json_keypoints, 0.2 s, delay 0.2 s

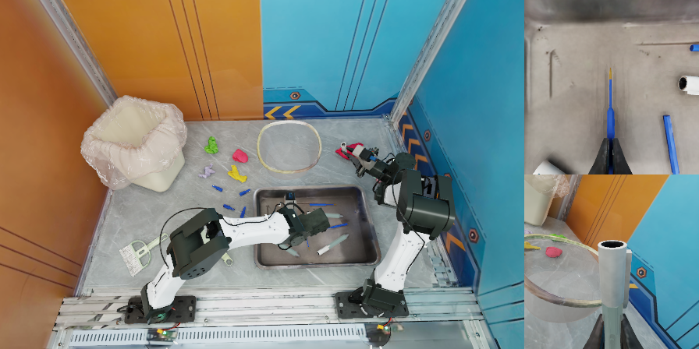R 450 -282 169, 66 76 1, 65 -57 49, 14. L 240 -81 36, 49 1 -87, -2 -100 -2, 5. Camera -120 -8 912, 55 1 -84, -2 -100 -2
{"right": {"points": [371.1, -372.9, 167.4, 438.6, -272.5, 160.6, 460.8, -292.0, 177.3]}, "left": {"points": [181.9, -81.3, 140.4, 240.2, -93.0, 35.4, 240.8, -68.0, 35.9]}}

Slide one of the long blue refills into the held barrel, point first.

{"right": {"points": [377.9, -322.2, 186.9, 436.9, -217.3, 185.2, 450.1, -226.4, 197.1]}, "left": {"points": [207.3, -65.0, 215.2, 259.3, -86.3, 108.7, 258.4, -66.5, 106.2]}}
